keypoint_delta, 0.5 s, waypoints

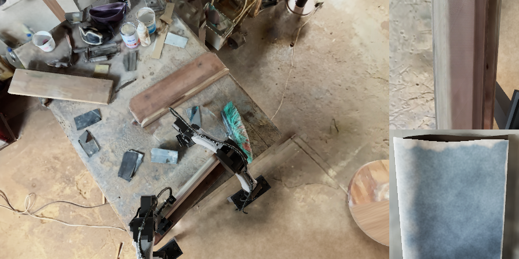R -41 1402 386, -11 97 21, 87 -1 49, 78. L -150 1191 -24, 14 98 13, 73 -1 -69, 93. Camera 1415, 0 96 29, 100 0 0

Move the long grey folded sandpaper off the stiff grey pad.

R501495497546501522460501473 L500500500
